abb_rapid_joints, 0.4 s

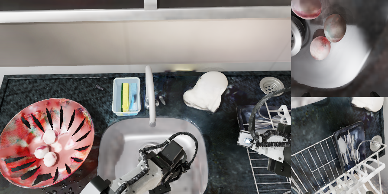R joints -14 77 98 -83 -5 -87, 276 -283 312, 47 -3 -88, 85 -26 46, 56. L joints -42 117 68 -38 -3 29, 275 -8 -23, 10 0 -100, -94 -33 -9, 62. Camera 77 19 912, 49 0 -87, -2 -100 -1
T_ROB_R: MoveAbsJ [-13.9,77.3,98.1,-83.4,-5.1,-87.4], vmax, fine, tool0;
T_ROB_R: g_MoveTo 55.8;
T_ROB_L: MoveAbsJ [-42.2,116.6,68.2,-37.5,-3.4,28.6], vmax, fine, tool0;
T_ROB_L: g_MoveTo 62.3;

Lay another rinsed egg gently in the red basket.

T_ROB_R: g_MoveTo 56.0;
T_ROB_L: MoveAbsJ [-41.2,121.3,72.0,-32.7,0.5,34.8], vmax, fine, tool0;
T_ROB_L: g_MoveTo 62.8;
